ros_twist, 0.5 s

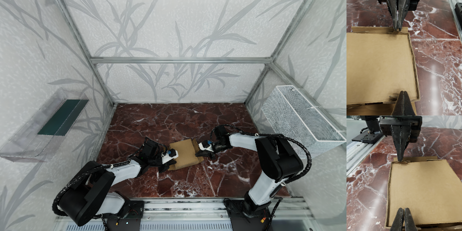R 252 -84 74, -19 89 -43, 98 20 -1, 0. L 212 53 65, 13 -83 -54, -98 -19 5, 0. Camera -49 60 798, 64 0 -77, -1 -100 0

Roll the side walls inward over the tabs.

right_twist: {linear: {x: 0.000, y: 0.000, z: 0.000}, angular: {x: 0.00, y: 0.00, z: 0.00}}
right_gripper: {position: 0.000}
left_twist: {linear: {x: 0.000, y: 0.000, z: -0.003}, angular: {x: -0.01, y: -0.01, z: 0.00}}
left_gripper: {position: 0.000}
